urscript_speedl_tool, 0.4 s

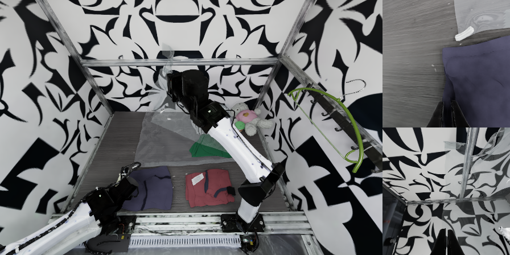R -81 291 485, -52 -1 86, -7 100 -3, 1. L -347 755 213, -27 78 57, 95 30 5, 9. Camera 801, 0 78 63, 100 0 0

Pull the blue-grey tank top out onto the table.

speedl(in_tool([0.000, 0.000, 0.000, 0.00, 0.00, 0.00]), a=5) # right
rq_move(255) # right
speedl(in_tool([0.001, 0.000, 0.000, 0.00, -0.01, 0.01]), a=5) # left
rq_move(255) # left
